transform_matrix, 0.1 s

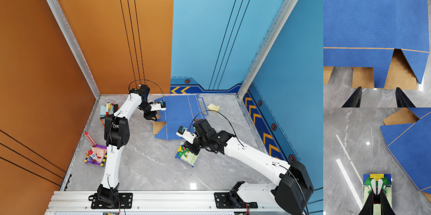R 236 -71 133, 30 50 -81, 86 -51 0, 12. L 461 99 92, 3 -47 -88, -100 -6 -1, 50. Camera -135 49 875, 65 1 -76, 0 -100 -1
right matrix: 0.413 0.861 0.298 0.236 0.702 -0.509 0.498 -0.071 0.580 0.004 -0.814 0.133; gripper: 0.012
left matrix: 0.044 -0.998 0.034 0.461 -0.882 -0.055 -0.469 0.099 0.470 -0.009 -0.883 0.092; gripper: 0.050

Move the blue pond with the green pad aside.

right matrix: 0.414 0.861 0.296 0.233 0.703 -0.509 0.496 -0.071 0.578 0.003 -0.816 0.173; gripper: 0.002
left matrix: 0.044 -0.998 0.035 0.461 -0.882 -0.055 -0.467 0.099 0.468 -0.010 -0.884 0.092; gripper: 0.051
